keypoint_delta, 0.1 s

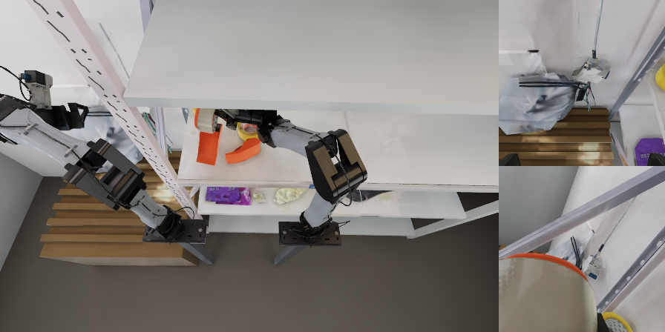R -114 599 516, -96 10 28, 21 -41 89, 15. L -510 547 461, 2 57 82, 100 -2 -1, 92. Camera 851, 1 89 46, 100 -1 0

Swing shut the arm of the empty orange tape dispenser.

R473503497504497516496503486 L500500500
